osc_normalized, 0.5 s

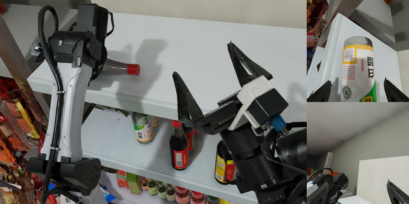R 81 -37 603, 57 44 69, 54 -84 9, 92. L 322 300 429, 58 59 -56, 75 -12 65, 79. Camera -251 -21 867, 69 15 -71, 11 -99 -11

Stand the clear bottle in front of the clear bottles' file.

[0.000, -0.003, 0.003, 0.000, 0.000, 0.000, -1.00, 0.076, 0.078, -0.072, -0.007, 0.125, -0.011, -0.70]
